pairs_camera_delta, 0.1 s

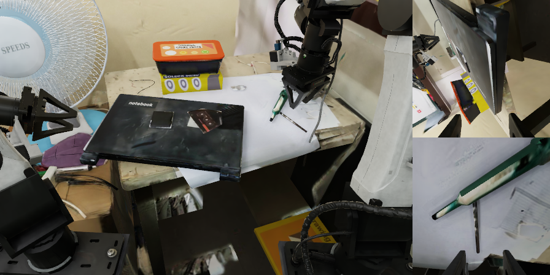R 224 -88 671, -1 70 71, 84 -38 38, 37. L -296 -37 600, 85 14 51, -50 51 70, 47. Camera 439, 3 -74 -67

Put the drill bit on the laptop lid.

R: position x=-1 y=+19 z=+0 rotation rx=-4.6 ry=-1.7 rz=+0.2 grip=-5 | L: position x=+0 y=+0 z=+0 rotation rx=+0.0 ry=+0.0 rz=+0.1 grip=+1
